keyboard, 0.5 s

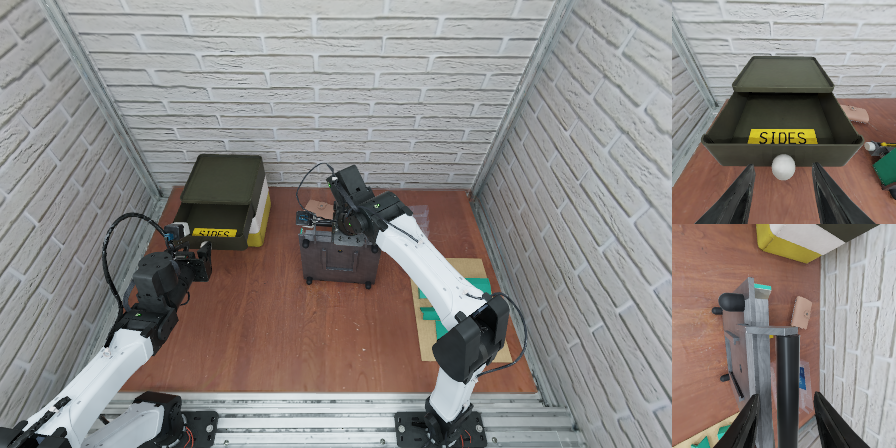R 20 638 514, -20 80 56, 6 -56 82, 46. L -331 683 476, 2 29 96, 100 -1 -2, 52. Camera 905, 1 78 63, 100 -1 0

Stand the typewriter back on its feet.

R> x45 L> d1 x1
